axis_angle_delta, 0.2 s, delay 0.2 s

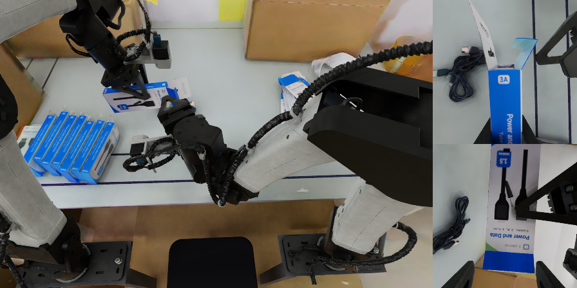R 288 72 143, 90 42 -13, 7 17 98, 62. L 340 135 154, -4 -42 -91, -100 0 4, 22. Camera -75 -8 554, 55 -4 -83, -4 -100 2

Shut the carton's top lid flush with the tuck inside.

right position: 1.4 0.1 0.6; rotation: 0.68 -0.37 -0.64 3.1; gripper: 4.0
left position: 0.0 0.0 0.1; rotation: -0.31 -0.73 -0.61 0.2; gripper: 1.9
